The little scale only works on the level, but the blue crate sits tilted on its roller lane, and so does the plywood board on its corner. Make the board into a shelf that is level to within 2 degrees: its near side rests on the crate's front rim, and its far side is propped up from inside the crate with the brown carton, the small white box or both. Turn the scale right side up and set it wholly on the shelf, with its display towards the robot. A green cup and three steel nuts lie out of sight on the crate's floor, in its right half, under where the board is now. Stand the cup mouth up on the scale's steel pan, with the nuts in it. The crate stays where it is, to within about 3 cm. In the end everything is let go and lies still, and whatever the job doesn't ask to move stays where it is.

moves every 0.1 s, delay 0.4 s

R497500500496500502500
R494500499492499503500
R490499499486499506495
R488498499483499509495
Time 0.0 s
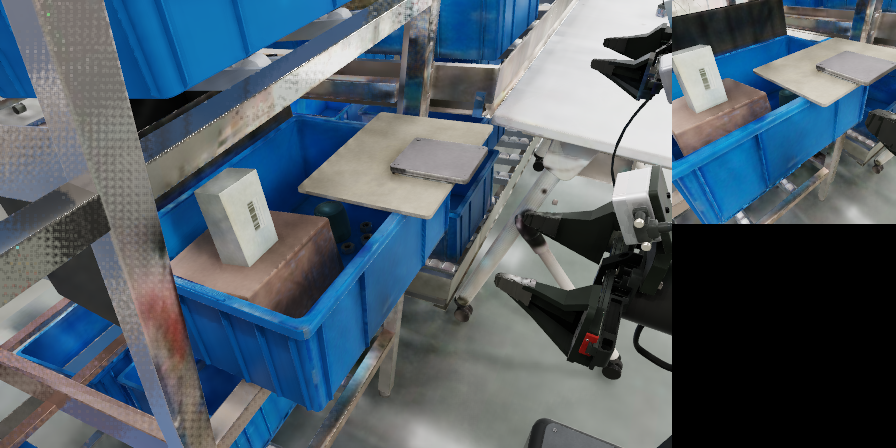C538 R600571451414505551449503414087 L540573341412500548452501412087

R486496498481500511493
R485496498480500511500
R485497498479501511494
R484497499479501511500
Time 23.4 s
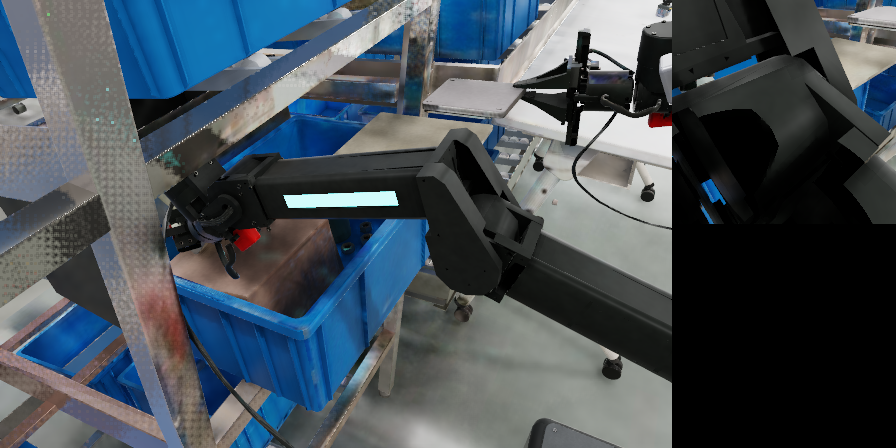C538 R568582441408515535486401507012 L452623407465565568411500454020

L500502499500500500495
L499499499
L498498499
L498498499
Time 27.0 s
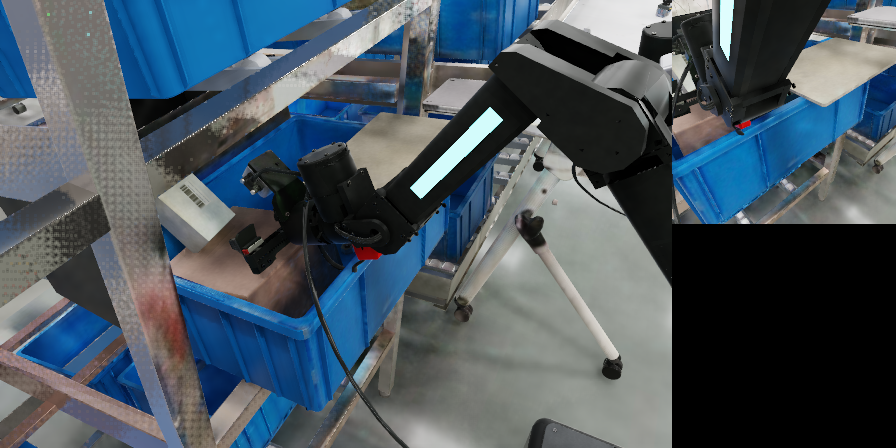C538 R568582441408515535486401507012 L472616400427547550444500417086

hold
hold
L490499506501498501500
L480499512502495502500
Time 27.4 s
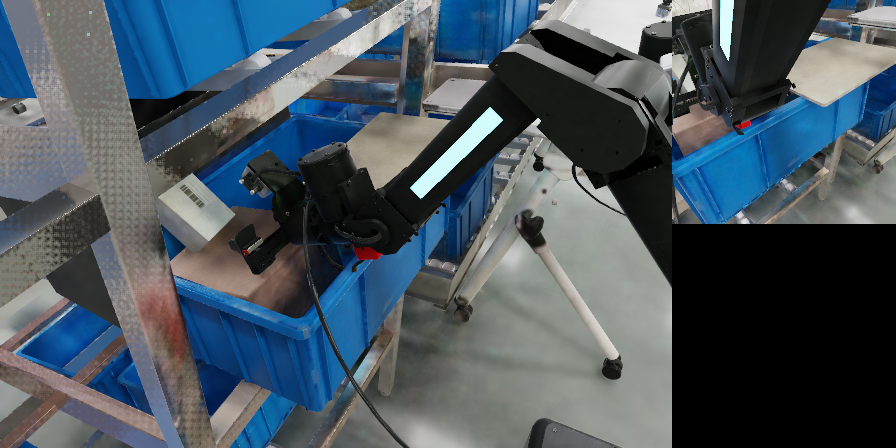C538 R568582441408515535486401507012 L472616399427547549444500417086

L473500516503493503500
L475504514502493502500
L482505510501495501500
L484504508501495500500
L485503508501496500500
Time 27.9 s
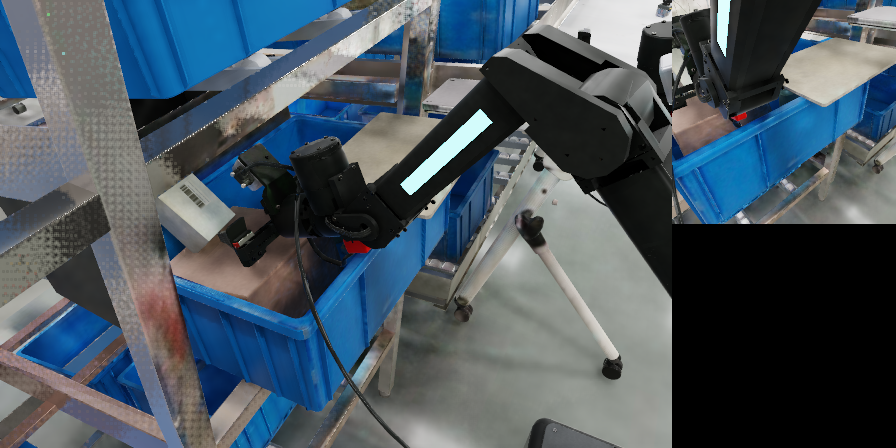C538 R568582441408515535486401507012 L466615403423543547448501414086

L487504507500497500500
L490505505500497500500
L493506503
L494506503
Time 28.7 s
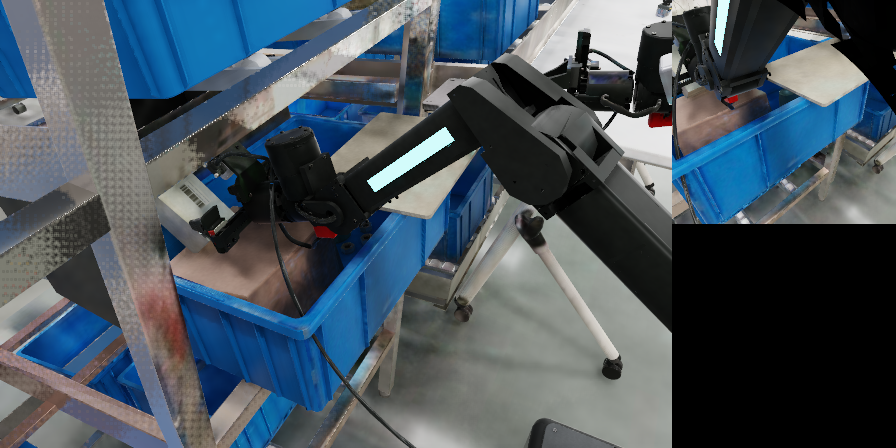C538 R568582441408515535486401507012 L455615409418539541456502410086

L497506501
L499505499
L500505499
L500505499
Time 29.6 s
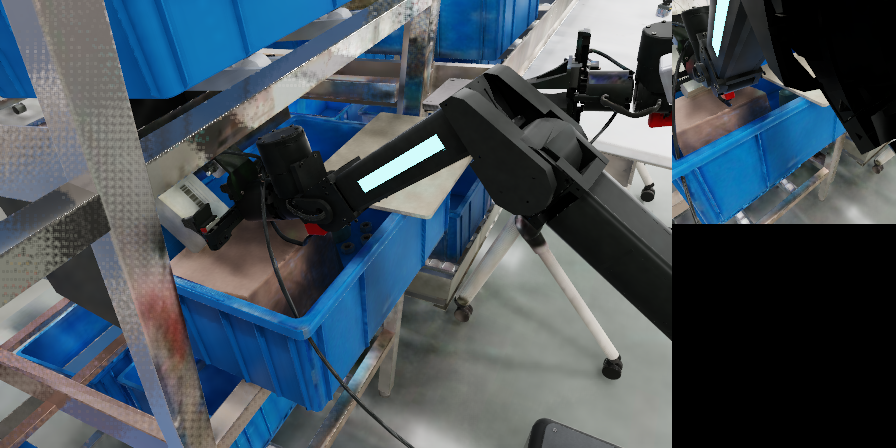C538 R568582441408515535486401507012 L453616411417539540457501410086

L498503502
L497505505
L497507507
L498507508
L499506509
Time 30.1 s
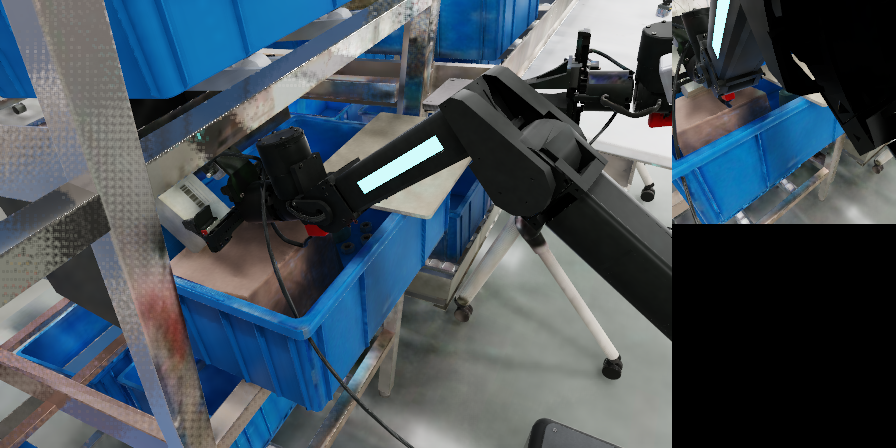C538 R568582441408515535486401507012 L452616411417539540457501410086

L500506509
L498507508
L497509507
L496510504
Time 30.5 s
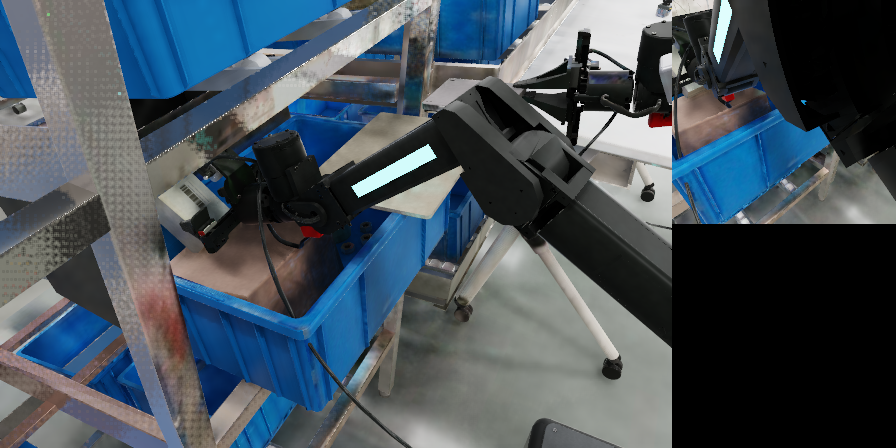C538 R568582441408515535486401507012 L451619413417539540457501410086

L497509503
L497507502
L496506502
L496506502
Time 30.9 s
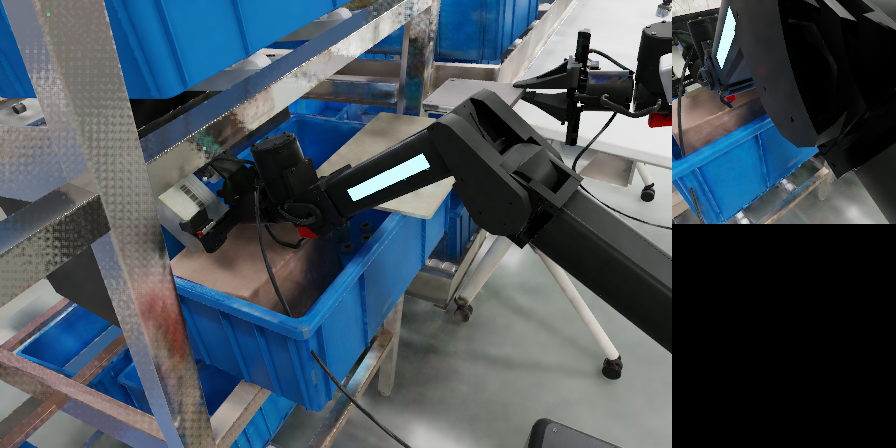C538 R568582441408515535486401507012 L449622416417539540457501410086

L496507501
L497505501
L499503500
hold
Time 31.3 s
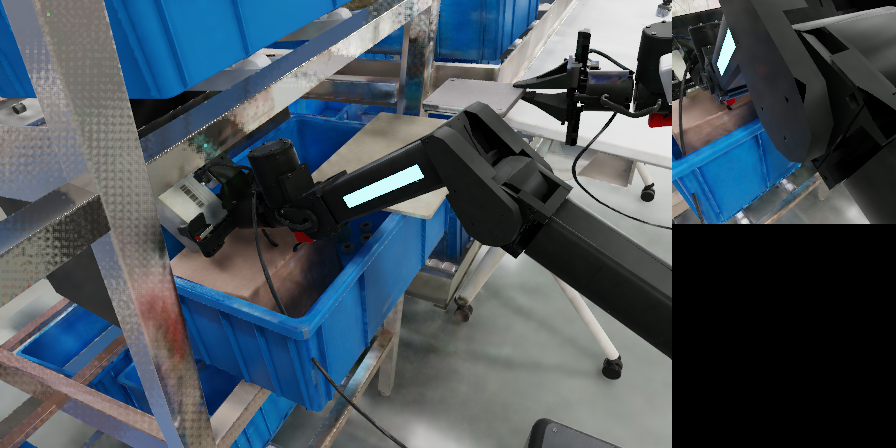C538 R568582441408515535486401507012 L448624416417539540457501410086

L500500501501500500494
L500500501501500500494
L500500501501500500488
L500500501500500500488
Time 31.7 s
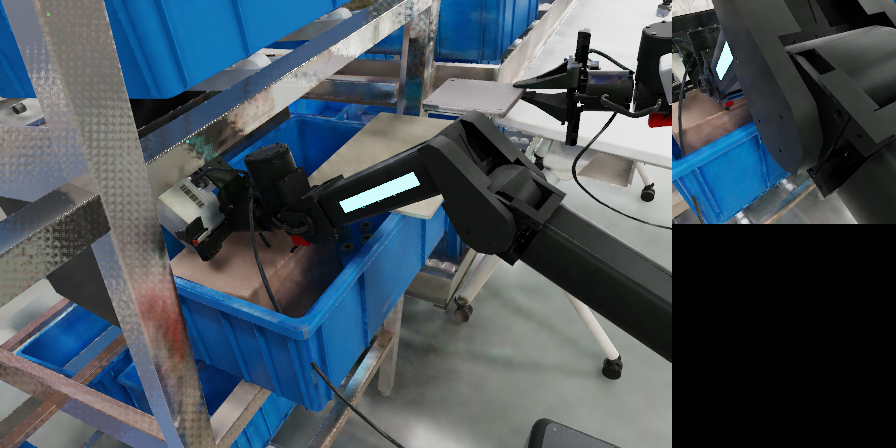C538 R568582441408515535486401507012 L447626416417539540457501410086

L500499500500500500488
L500500500500500500488
L500500500500500500488
L500500500500500500494
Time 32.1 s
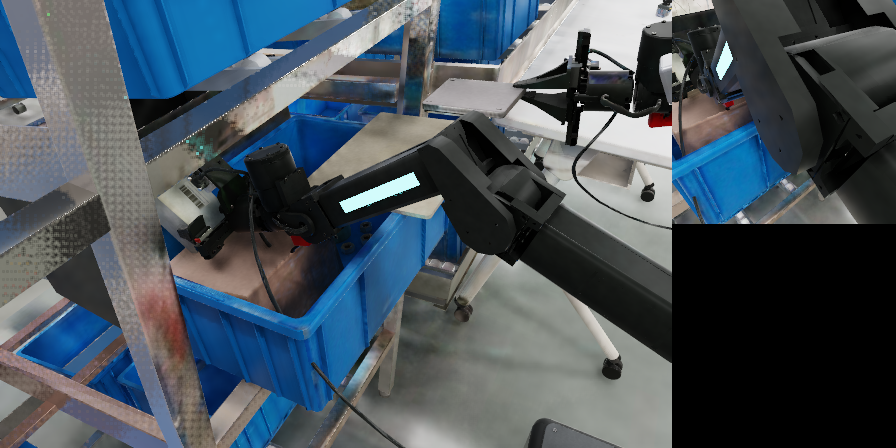C538 R568582441408515535486401507012 L447626417417539540457501410073

L500500500500500500494
L500500500500500500494
L500500500500500500504
hold
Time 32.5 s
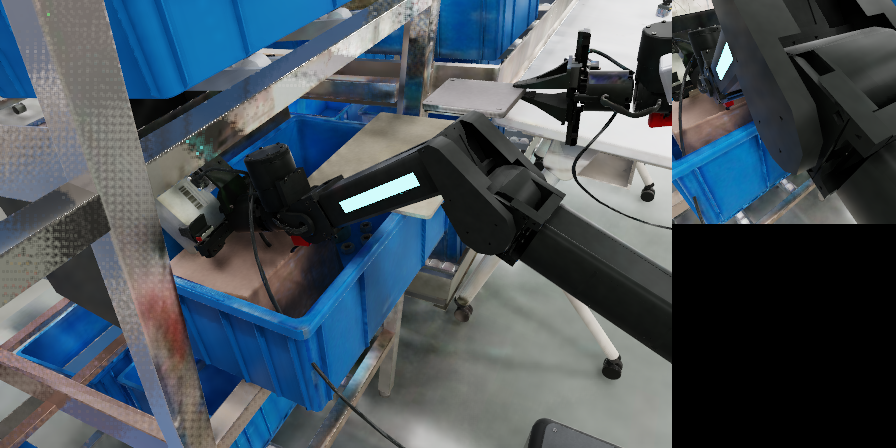C538 R568582441408515535486401507012 L447626417417539540457501410072

hold
L504494497500500499508
L507489494
L512484490499499498500
L515481487499497499500
L520480482498494499500
L524480480499492499500
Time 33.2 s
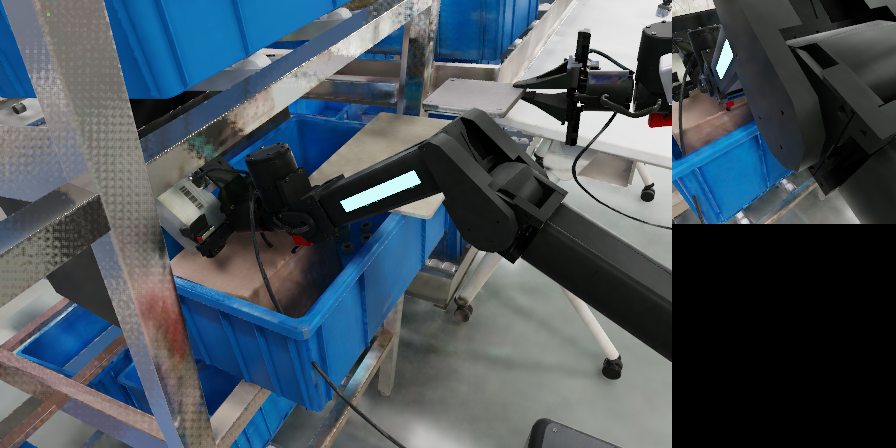C538 R568582441408515535486401507012 L449625415418541540457501410072

L526481478499491499500
L526481478499491499500
L526482478499491499500
L526483478499490499500
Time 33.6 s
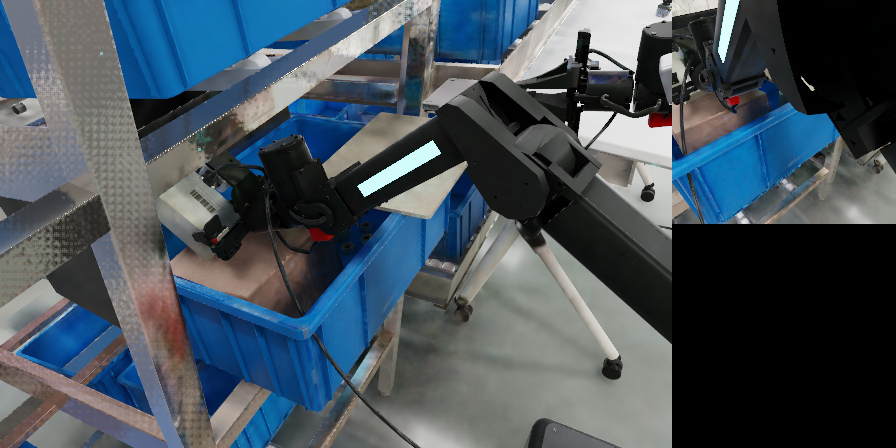C538 R568582441408515535486401507012 L456622407418547532463499407072

L525483476498490499500
L525484475498490499500
L516488485499493500500
L511492490500495499500
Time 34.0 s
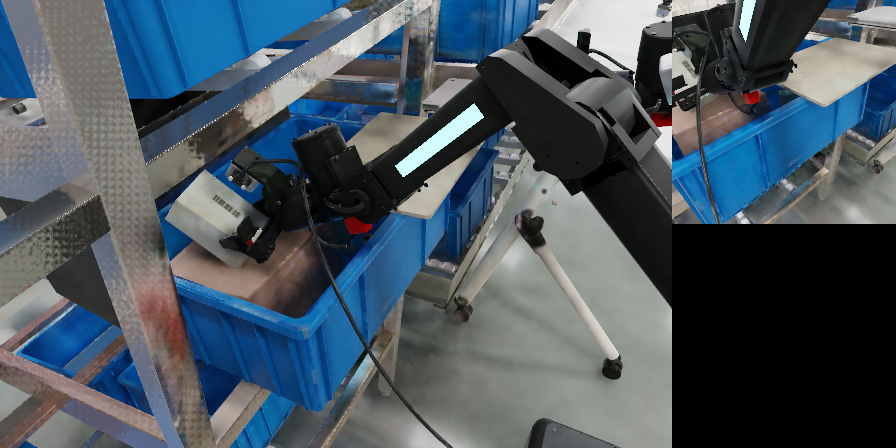C538 R568582441408515535486401507012 L468617399416550522473497404072

L511496490499496498500
L508500492499497498500
L504503497500498498500
L498504500500499498500
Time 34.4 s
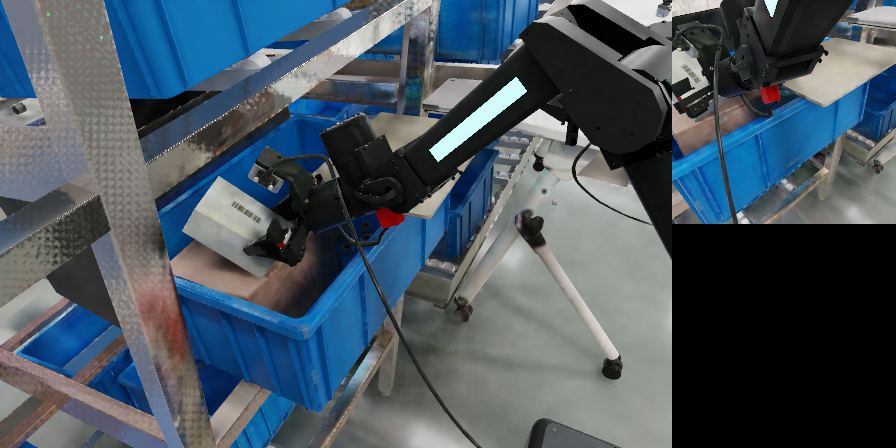C538 R568582441408515535486401507012 L475615392416553513481494402072

L495507500499499496500
L493509500499499495500
L494510500499500494500
L497508499499500495500
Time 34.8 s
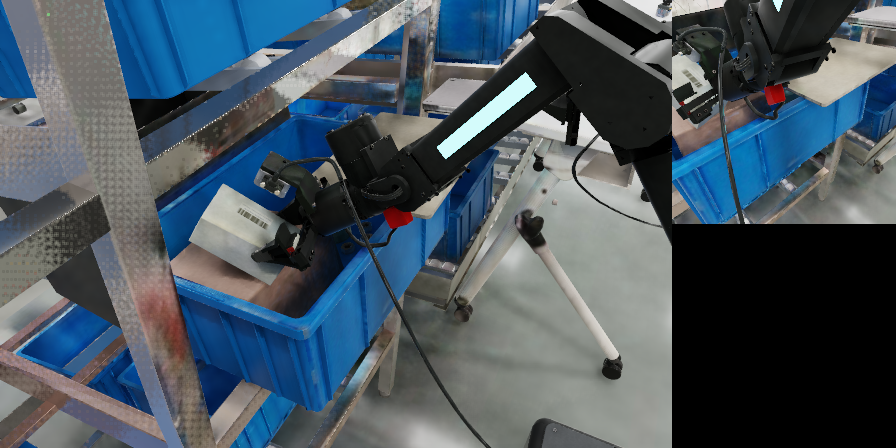C538 R568582441408515535486401507012 L476615390417555510484494402072

L499508499499500495500
L498508499499500495500
L498508499499500495500
L497508500499500495500
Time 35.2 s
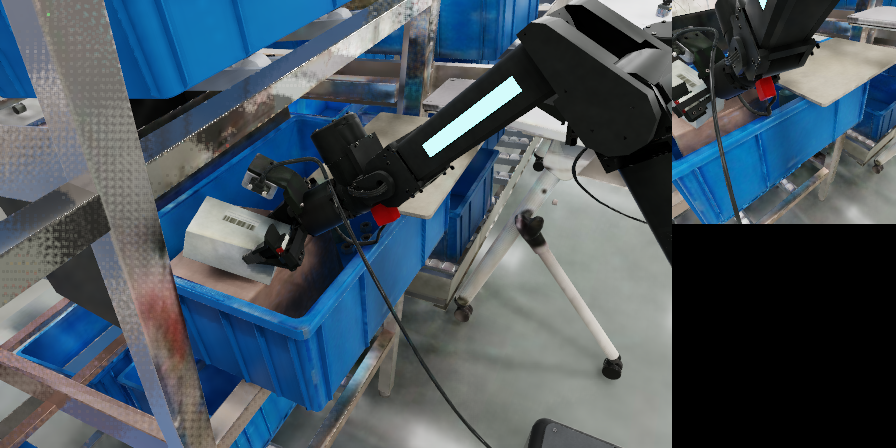C538 R568582441408515535486401507012 L473617391419559509485494401072

L497508500499500495500
L498506500500501496500
L500503500
hold
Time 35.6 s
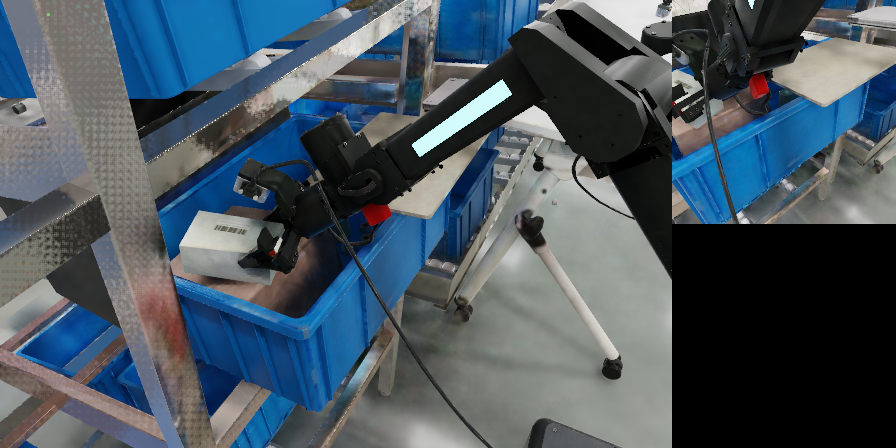C538 R568582441408515535486401507012 L471619391422562508485493401072

hold
hold
L503499499
L505498498
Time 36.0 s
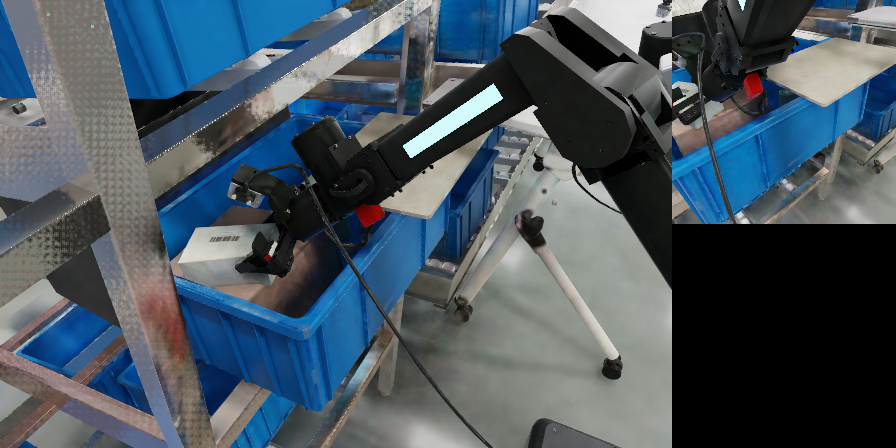C538 R568582441408515535486401507012 L471621391424565508484494401072

L506498497
L505499498
L503499499500499500515
L502499500500499500515
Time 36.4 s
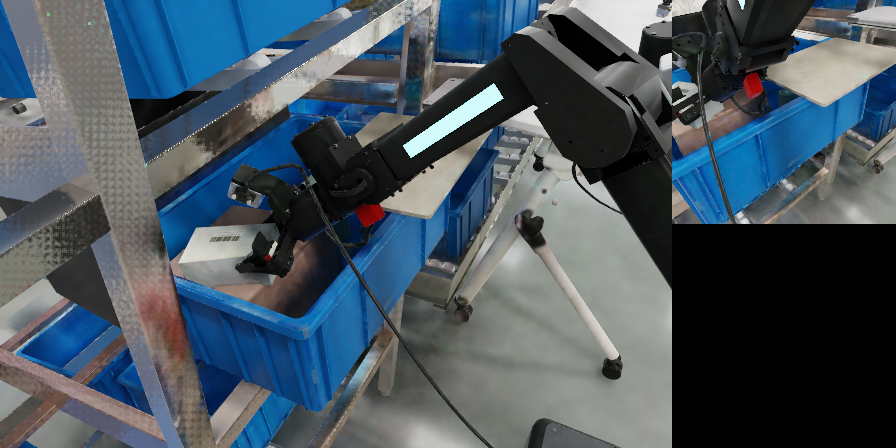C538 R568582441408515535486401507012 L471621390424565508484494401072

L502499499499500500510
hold
hold
hold
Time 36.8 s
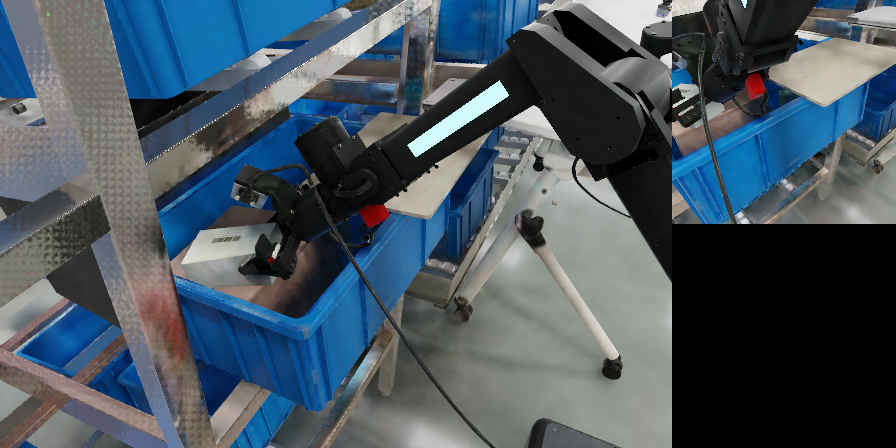C538 R568582441408515535486401507012 L472621390425565508484494401085

hold
L508492499500500503500
L515484498501500506500
L519476498502500509500
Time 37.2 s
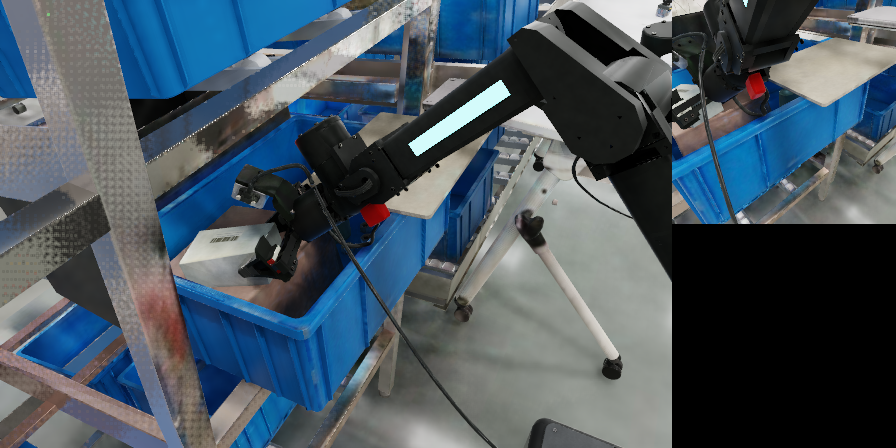C538 R568582441408515535486401507012 L473620390425565508484494401086

L520473500502500510500
L522475498500504511500
L524477496498509511500
L521481494496513510495
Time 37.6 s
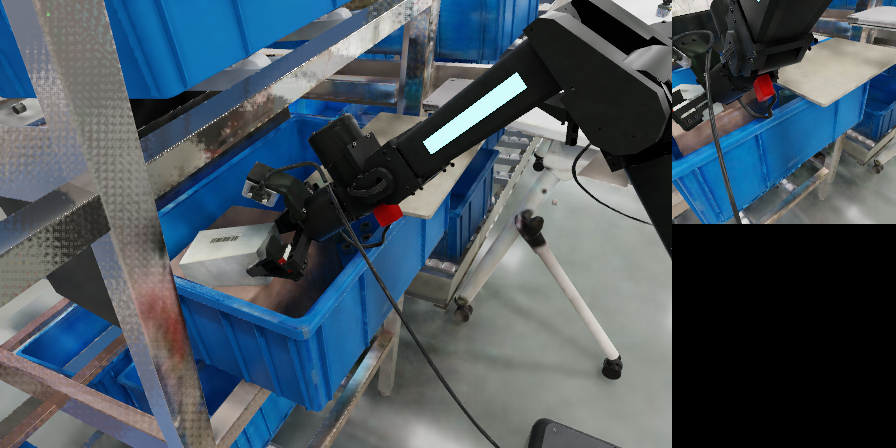C538 R568582441408515535486401507012 L478616388421561508485493401086

L519483496495515510495
L518486498495517509495
L519487498494518508500
L519486498494518508495
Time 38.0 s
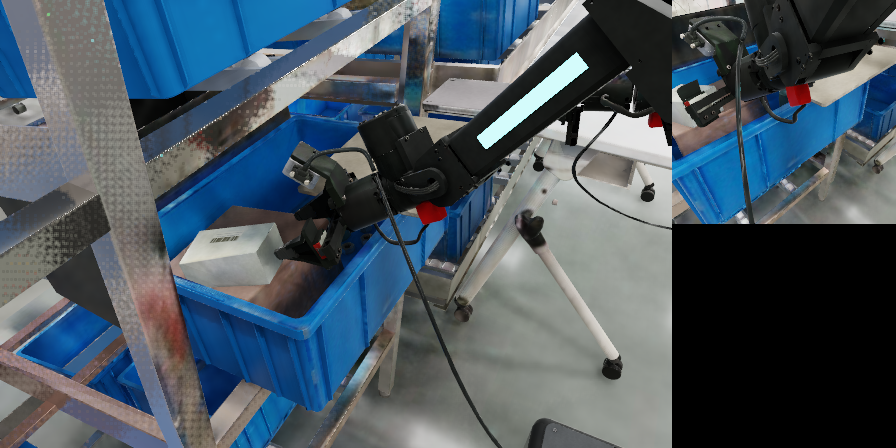C538 R568582441408515535486401507012 L488608386416552514477488403085

L519486497494518509495
L521486497494519509495
L522485496494520510495
L523484496494520510495
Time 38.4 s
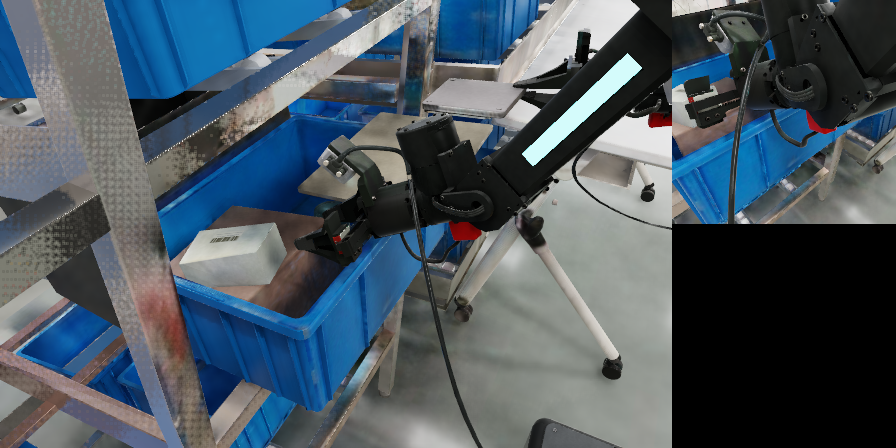C538 R568582441408515535486401507012 L496604384415546528459478411079

L524485496494520510495
L524486498494521511495
L523488498494521511495
L521491500495521512495
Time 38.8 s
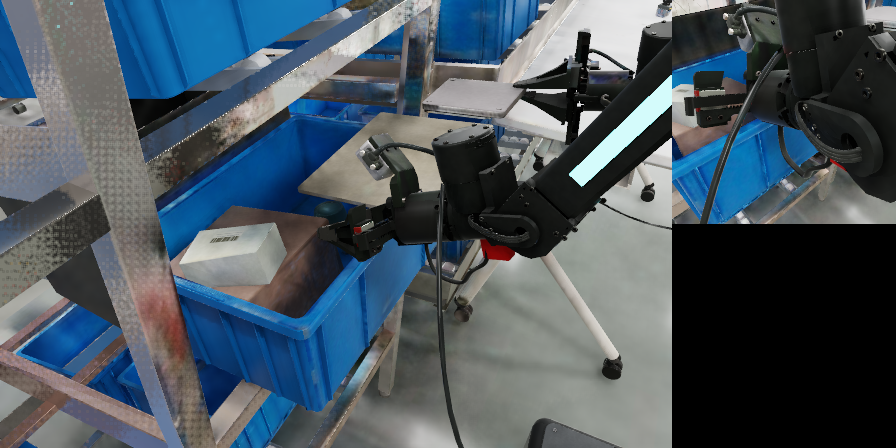C538 R568582441408515535486401507012 L504600381419540543443465425073

L520494502496520513495
L518497504497520514495
L517498505498520514495
L515499506499520515495
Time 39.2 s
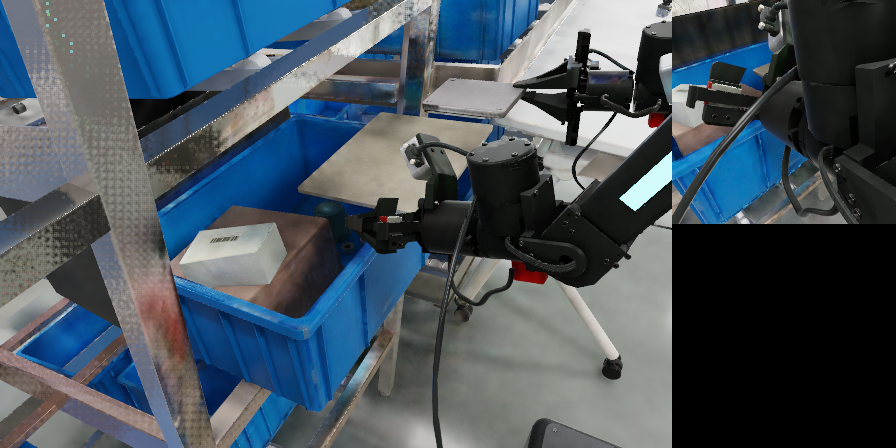C538 R568582441408515535486401507012 L513597379427535559432452444066

L515501507499520516495
L515501507500520516495
L516501506500520516495
L516501506500520516495
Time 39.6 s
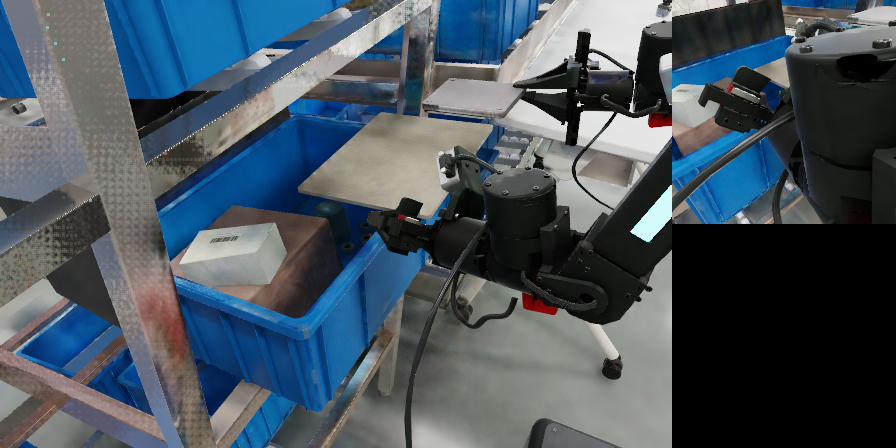C538 R568582441408515535486401507012 L519598380437527573430440462060

L517502506500519516495
L517502505500519515495
L517502505499520515495
L517503505499520515495
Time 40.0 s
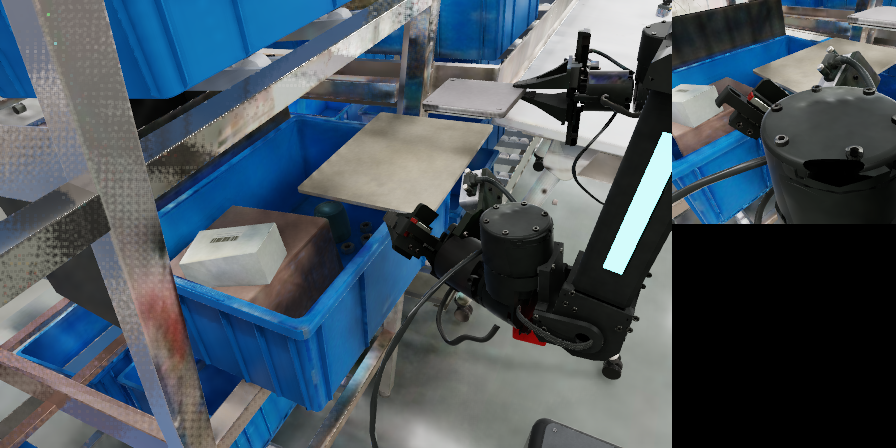C538 R568582441408515535486401507012 L523600382452519586435427479054

L518506504499520515495
L518507504499519515495
L517507505499519515500
L513508510500519515500
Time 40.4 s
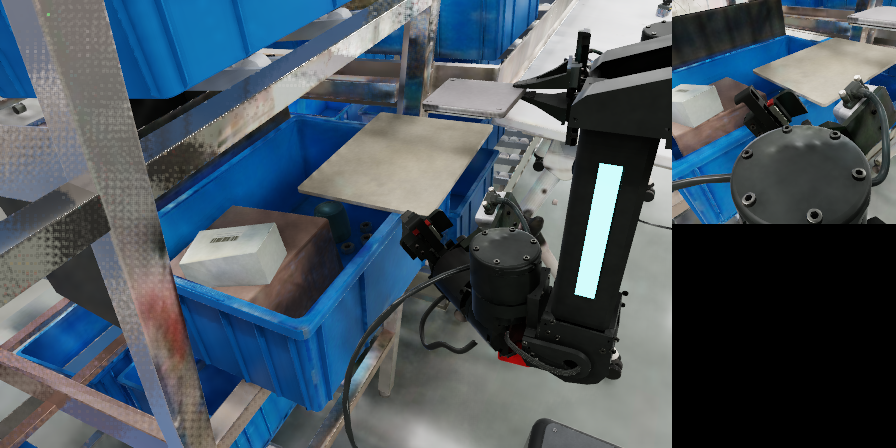C538 R568582441408515535486401507012 L528602383469512594446416494047

L510510514501519515500
L507511516501515512500
L507509514501512509500
L506508511501510506500
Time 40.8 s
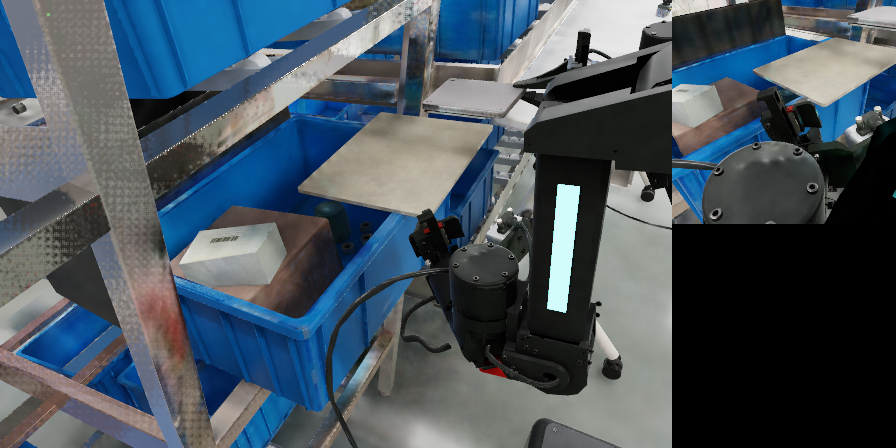C538 R568582441408515535486401507012 L532604386489509599464407504043

L505507509501508504500
L505506506500506502500
L504505505500505502500
L504505505500506502500
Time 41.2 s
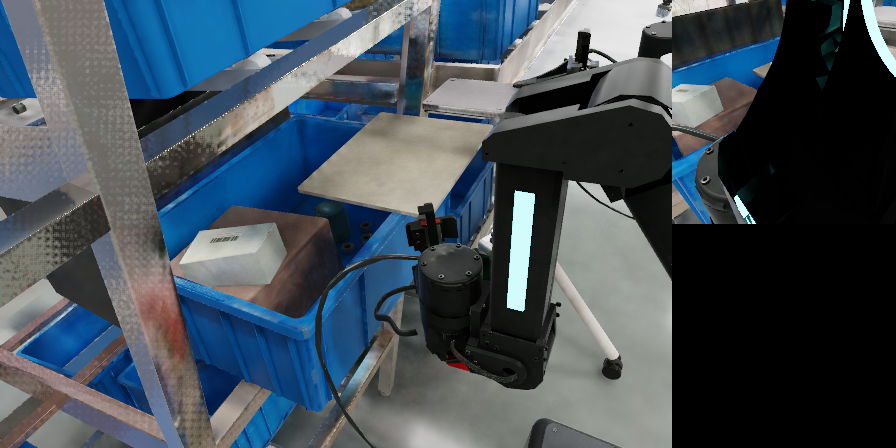C538 R568582441408515535486401507012 L533607392503506600479402507043

L504506506500506502500
L505506506500506502500
L505505503500505500500
L505503500500503499500
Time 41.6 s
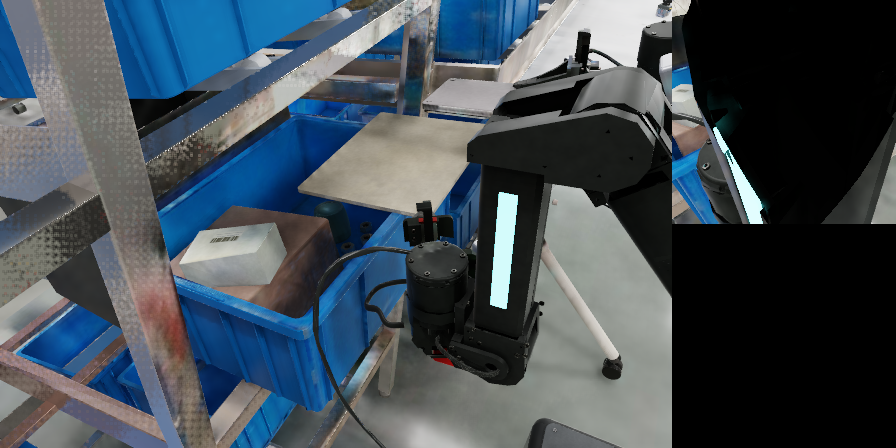C538 R568582441408515535486401507012 L533609394507505600485401507043

L504503499
L504502499
L504502499499502498500
L504502499
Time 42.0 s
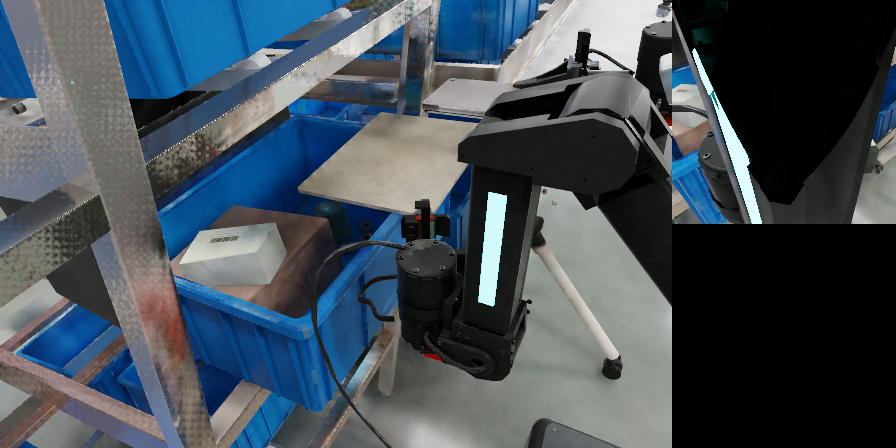C538 R568582441408515535486401507012 L533610396511505599488401506043

L503502499
L502501499
hold
hold
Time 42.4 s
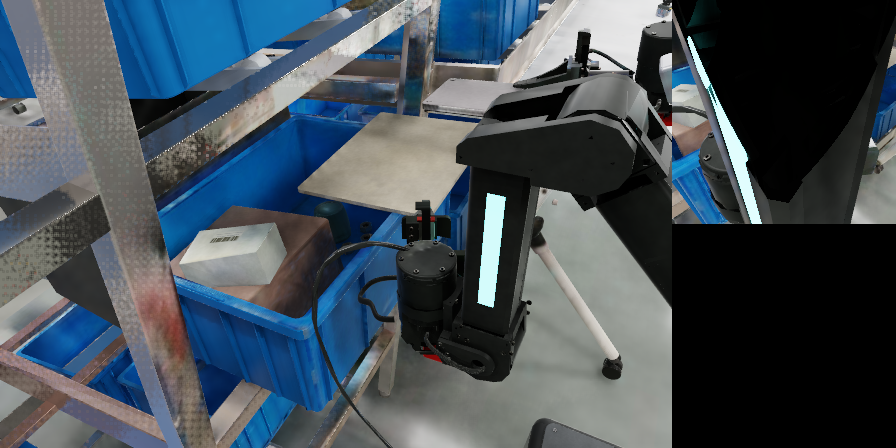C538 R568582441408515535486401507012 L533610396512505599488401507043

hold
hold
L501500509
L502500518
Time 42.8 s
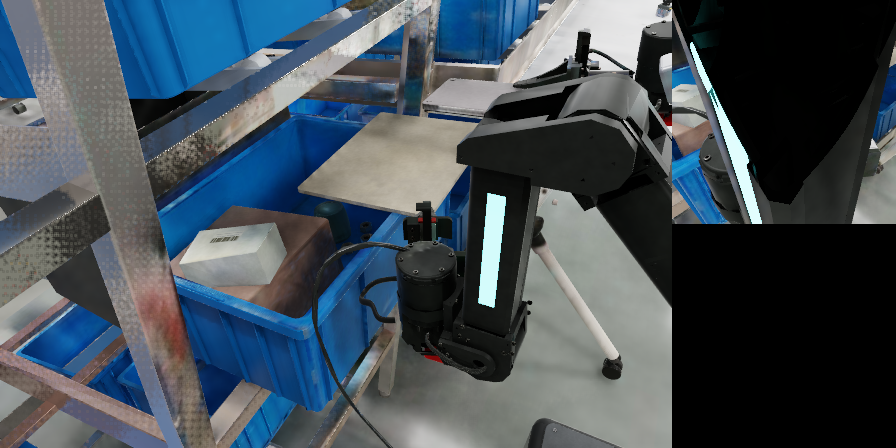C538 R568582441408515535486401507012 L534610396513505599487401507043

L502501525
L502503526
L501503525
L501502524
L500502515500498499460
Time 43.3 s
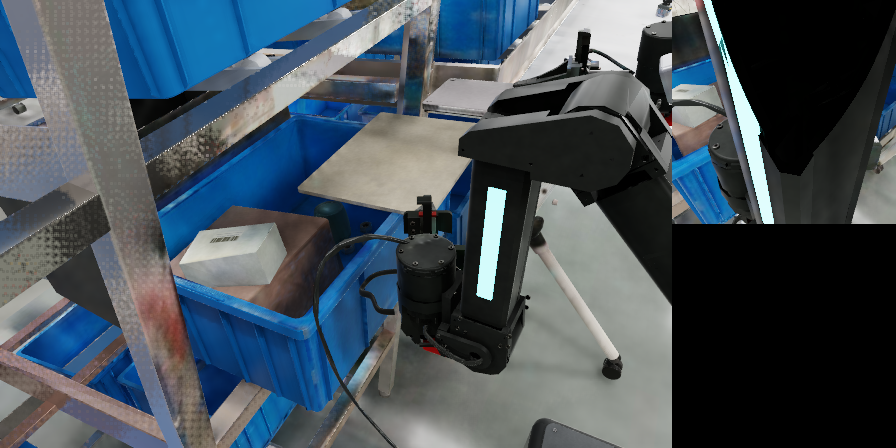C538 R568582441408515535486401507012 L535610401514505599488401507043

L499502506500498499460
L498501501500499499472
L498499501500499499492
L498499501500499500494
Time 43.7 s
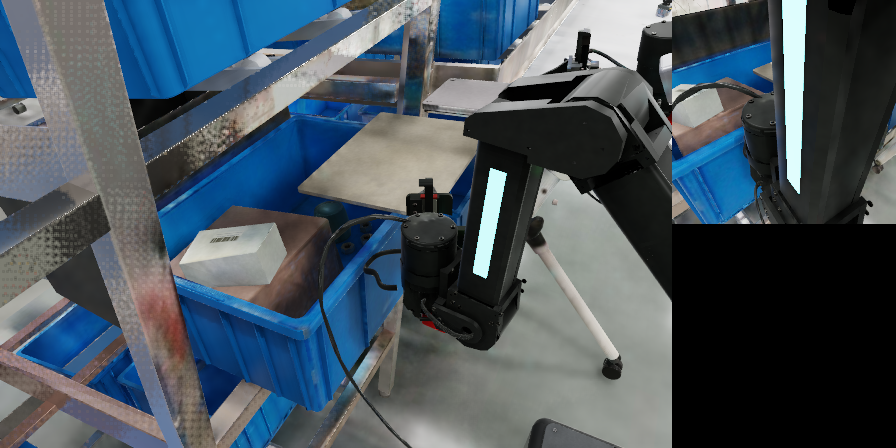C538 R568582441408515535486401507012 L536611409514505599488401507029

L498500501500499500494
L498500501500499500494
L497488498
L496477495
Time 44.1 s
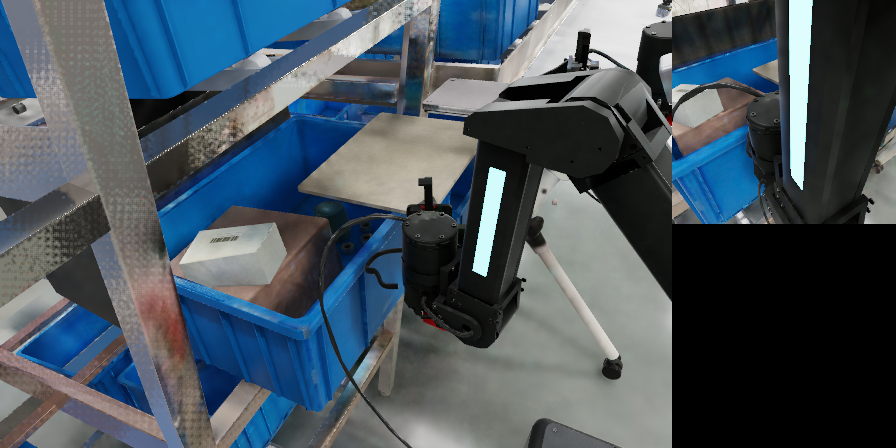C538 R568582441408515535486401507012 L536611409514506599487401507007

L495469493
L495465493502501502494
L499476496502502503494
L502488498502502503494
L504496499502502503494
L503494500502502503494
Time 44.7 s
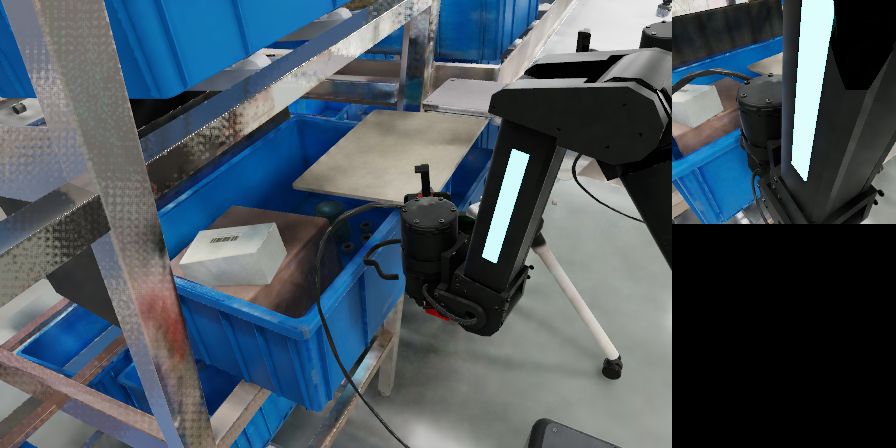C538 R568582441408515535486401507012 L534603407511507599484402509007

L502493501503502504494
L502492501503502504494
L502493501502502504494
L501495501501502502494
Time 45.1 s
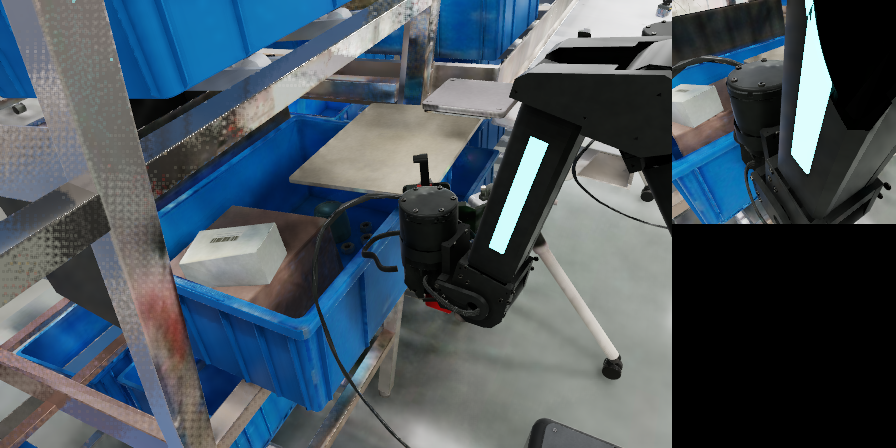C538 R568582441408515535486401507012 L534602407511508599483402509007

L500497500
hold
hold
hold
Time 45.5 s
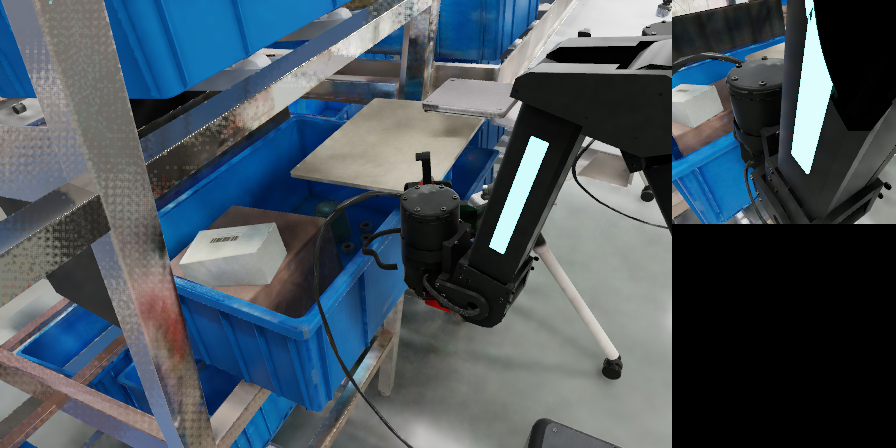C538 R568582441408515535486401507012 L534600407513506599486401508007

hold
L497499498500495500494
L495498497499491501494
L490496494498485502494
L487494493498481502494
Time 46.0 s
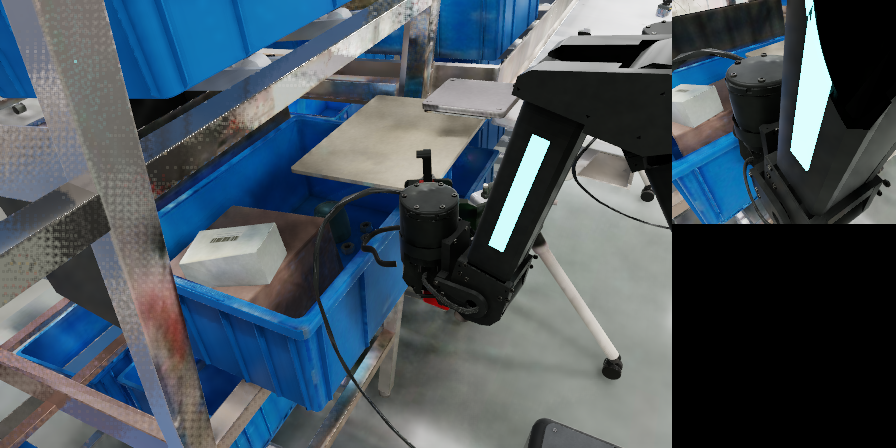C538 R568582441408515535486401507012 L534600407513506599486401508007

L486495492498478502494
L485495492498477502494
L485492491498477503494
L484491491498477503494
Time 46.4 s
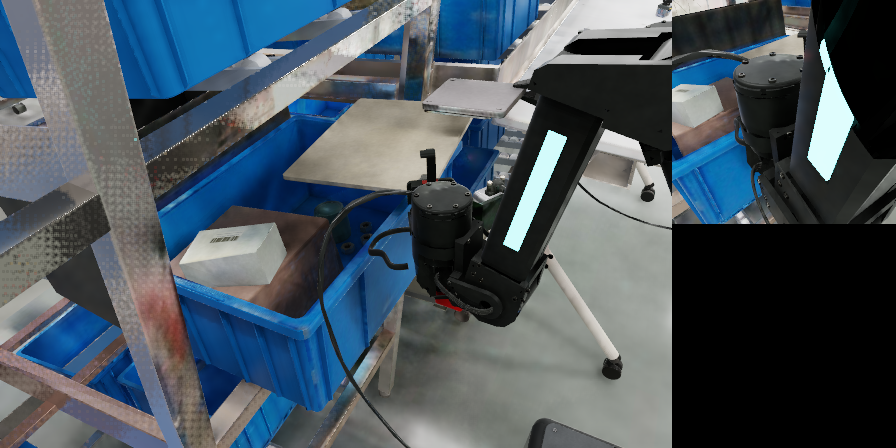C538 R568582441408515535486401507012 L532599405498509600486401508007

L485492490498477503494
L486494489498477503494
L488495488498476503494
L488494488498476503494
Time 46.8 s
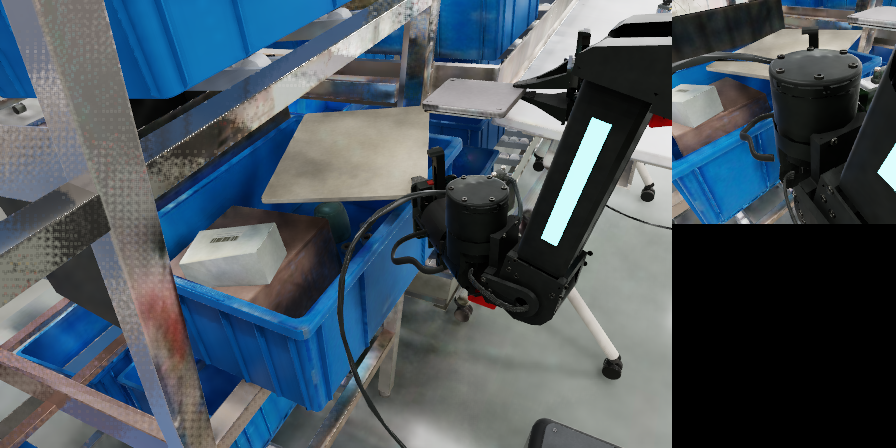C538 R568582441408515535486401507012 L528597402471513595486401509007

L489494487498476503494
L490494486499476503494
L491496484499476502494
L492496484500476502494
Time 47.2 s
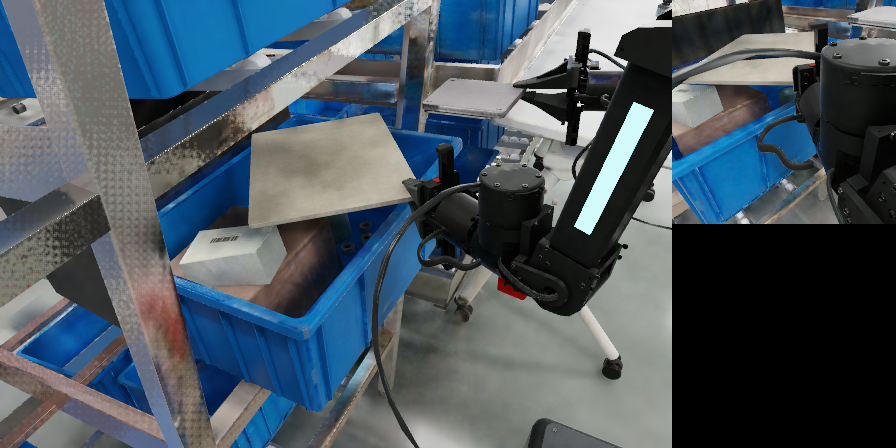C538 R568582441408515535486401507012 L524597398446516583486402510007

L494497483500476503494
L495498483499476503494
L495498482499475503494
L495498482500475503494
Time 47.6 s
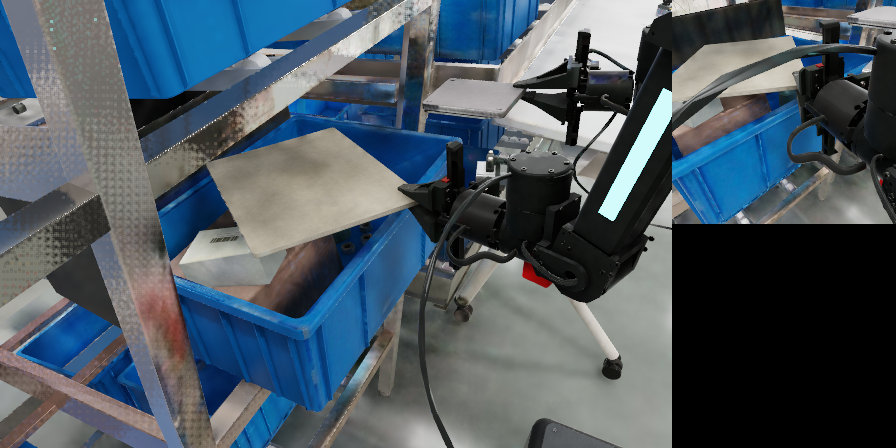C538 R568582441408515535486401507012 L522597394426518564486402511007

L496498481500475503494
L497499481499475503494
L498506484499480502494
L499513486500484502494
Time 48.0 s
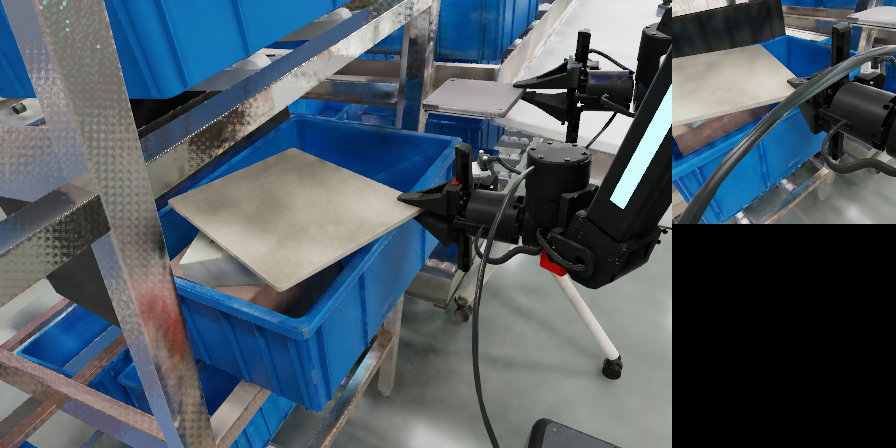C538 R568582441408515535486401507012 L521598389411518541486402511007

L500518490500491501494
L500516493502494502494
L499510495503496502514
L499508496502497502500
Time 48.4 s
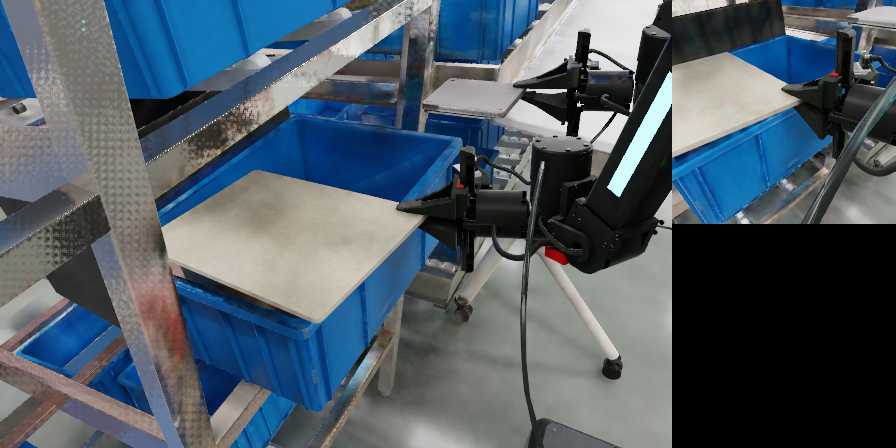C538 R568582441408515535486401507012 L521601385404517520486402512007

L500508496501497501500
L501513495499498500492
L501513495499498499492
L500513496499498499495
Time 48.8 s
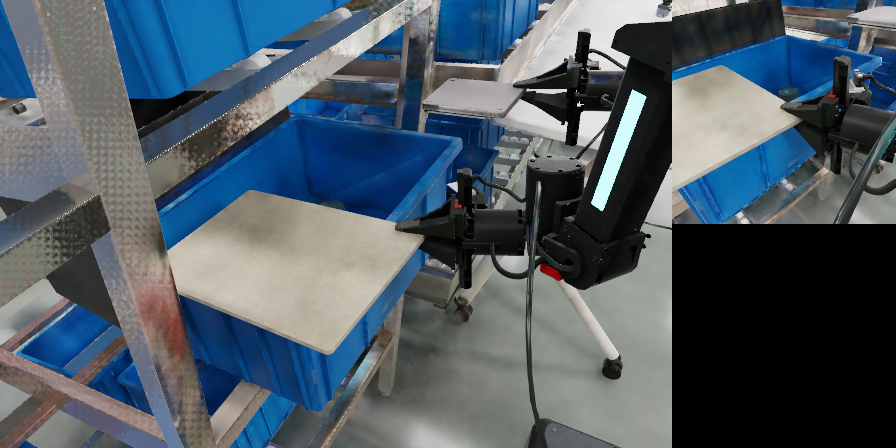C538 R568582441408515535486401507012 L521605384403514518487401509019

L500513496
L500514496
L501510495500498500520
L501506495500498500520
